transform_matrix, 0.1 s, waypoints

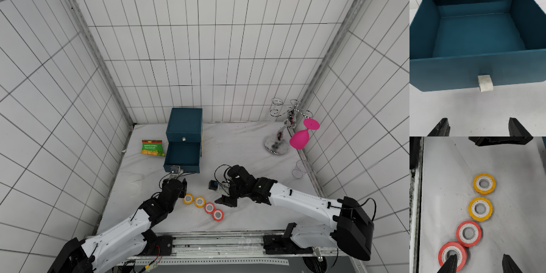R 172 1 124, 11 66 -74, 99 -13 2, 47. L 258 187 117, 84 -9 -53, -13 -99 -3, 59. Camera -107 55 875, 64 0 -76, -1 -100 -1
right matrix: 0.084 0.991 0.106 0.172 0.735 -0.133 0.665 0.001 0.673 0.022 -0.740 0.124; gripper: 0.047
left matrix: 0.520 -0.126 0.845 0.258 -0.088 -0.992 -0.094 0.187 0.850 -0.025 -0.526 0.117; gripper: 0.059

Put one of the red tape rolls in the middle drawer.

right matrix: 0.121 0.977 0.173 0.138 0.695 -0.208 0.688 0.005 0.709 0.037 -0.705 0.073; gripper: 0.078
left matrix: 0.684 -0.213 0.698 0.220 -0.164 -0.977 -0.137 0.218 0.711 -0.021 -0.703 0.099; gripper: 0.067
